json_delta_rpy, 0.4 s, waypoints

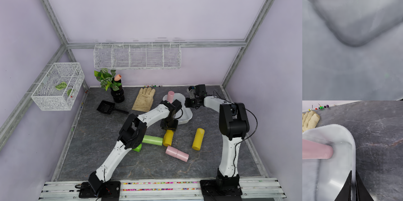R 524 -211 49, 51 32 -80, 18 -95 -27, 4. L 327 -83 18, -8 -20 -98, -32 -92 22, 42. Camera -124 51 872, 64 -1 -77, -1 -100 0

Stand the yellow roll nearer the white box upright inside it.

{"right": {"position": {"x": 0.6, "y": 2.4, "z": 0.1}, "rotation": {"roll": -0.1, "pitch": 0.0, "yaw": 0.2}, "grip": 0.00}, "left": {"position": {"x": -0.3, "y": -0.4, "z": 2.9}, "rotation": {"roll": -0.6, "pitch": 0.0, "yaw": 0.5}, "grip": 0.00}}
